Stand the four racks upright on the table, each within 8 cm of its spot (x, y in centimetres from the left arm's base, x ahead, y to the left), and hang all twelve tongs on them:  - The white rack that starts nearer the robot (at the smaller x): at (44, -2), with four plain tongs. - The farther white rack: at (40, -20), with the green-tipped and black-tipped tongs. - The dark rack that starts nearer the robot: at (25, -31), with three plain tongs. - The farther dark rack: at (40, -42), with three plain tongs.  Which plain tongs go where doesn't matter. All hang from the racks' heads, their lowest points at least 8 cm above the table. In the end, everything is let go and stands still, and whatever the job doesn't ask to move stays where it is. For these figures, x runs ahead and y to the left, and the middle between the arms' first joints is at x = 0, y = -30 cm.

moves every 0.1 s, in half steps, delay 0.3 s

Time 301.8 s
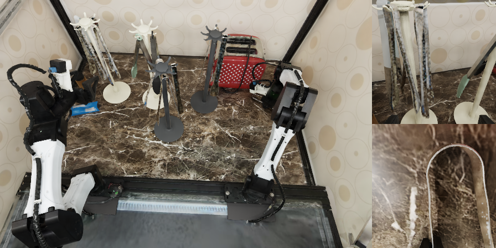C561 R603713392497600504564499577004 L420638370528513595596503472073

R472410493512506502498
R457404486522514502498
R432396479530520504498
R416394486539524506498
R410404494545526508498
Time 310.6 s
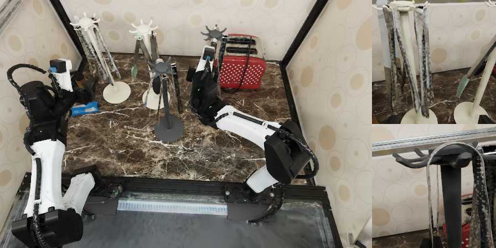C561 R520635391516495599598511485005 L420638370528513595596503472073

hold
hold
R496504479
R493504458
R494500441498500499507
R497486436502500501507
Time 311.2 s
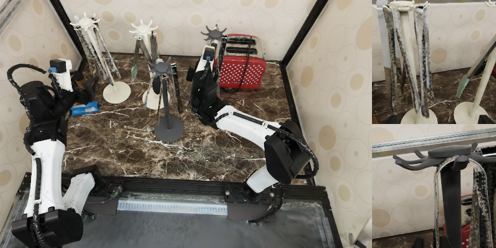C561 R520634391516495599598512485015 L420638370528513595596503472073

R505478443
R510484456502506501500
R508490465501506498529
R508490471500506497529
R507488472501504498515
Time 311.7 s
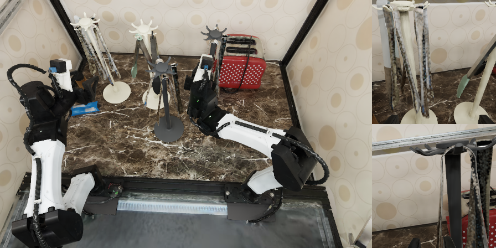C561 R517635382513495599598512487021 L420638370528513595596503472073

R509482473
R509484473
R507486475
R506488477
R507490482
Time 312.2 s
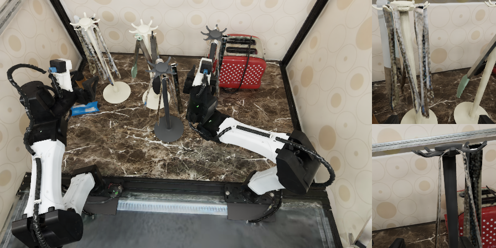C561 R517634377515495599598512486050 L420638370528513595596503472073

R507492488
R508494491
R506496492
R506496492
R506496492
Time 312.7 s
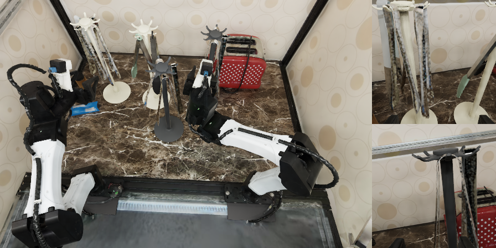C561 R517633375515494599598512485050 L420638370528513595596503472073

R505496494
R504498495
hold
hold
R497504500
hold
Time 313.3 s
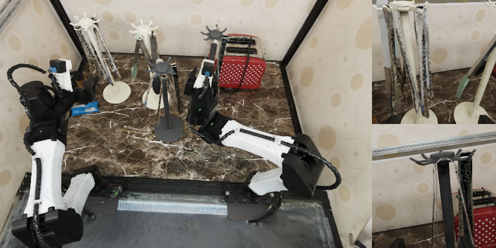C561 R518632374516494599598512485050 L420638370528513595596503472073

hold
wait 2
R517500498498494496500
R533500494498488493500
R547498489498482490500
R546494491498480490500
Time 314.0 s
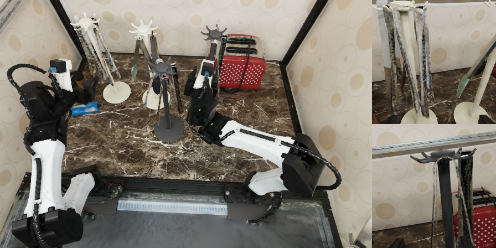C561 R518632374516494599598511485050 L420638370528513595596503472073

R531498494496478489500
R518506497494478488500
R506512499495482491500
R503512500495484491500
R503510500496486492500
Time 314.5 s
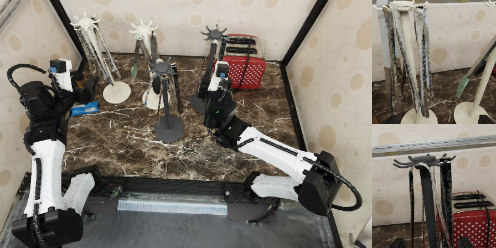C561 R528631371508495600599507492050 L420638370528513595596503472073

R508506499498488493500
R513502497498488496500
R513500497498488496500
R510500498498490496500
R503502500498492496500
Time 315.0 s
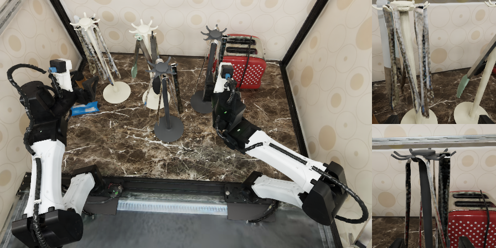C561 R531632370501497600600502499050 L420638370528513595596503472073

R496504502500494497500
R495504503
R497502503
hold
hold
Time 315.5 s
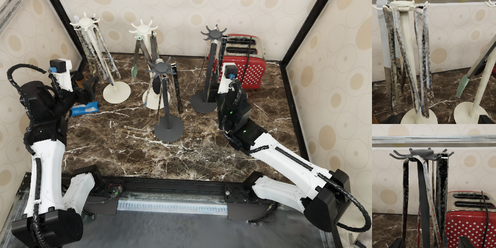C561 R532632369497498600600500503050 L420638370528513595596503472073

hold
hold
hold
hold
hold
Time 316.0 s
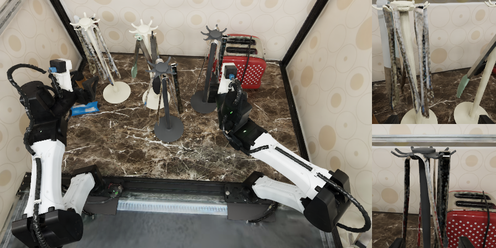C561 R532632370496498600600500504050 L420638370528513595596503472073

hold
hold
hold
hold
hold
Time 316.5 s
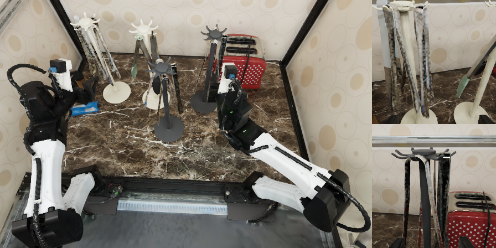C561 R532632370496498600600500504050 L420638370528513595596503472073

hold
hold
hold
hold
hold
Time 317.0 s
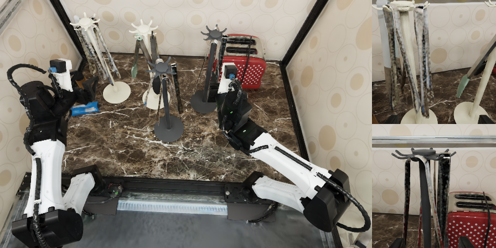C561 R532632370496497600600500504050 L420638370528513595596503472073

done
